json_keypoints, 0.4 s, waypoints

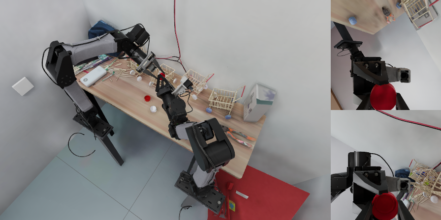R 272 52 260, 63 74 21, 47 -15 -87, 34. L 277 69 268, -6 -92 -38, 84 -26 48, 33. Camera -186 -247 907, 44 27 -86, 53 -85 0
{"right": {"points": [196.3, -36.7, 234.5, 259.9, 56.6, 283.4, 285.1, 48.4, 236.6]}, "left": {"points": [284.9, 179.4, 314.0, 299.8, 61.9, 281.1, 255.0, 75.6, 255.3]}}

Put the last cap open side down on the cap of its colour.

{"right": {"points": [195.7, -35.7, 232.0, 252.5, 59.8, 293.4, 291.2, 47.3, 221.6]}, "left": {"points": [286.2, 182.2, 313.8, 297.8, 65.8, 278.8, 259.7, 77.3, 257.0]}}
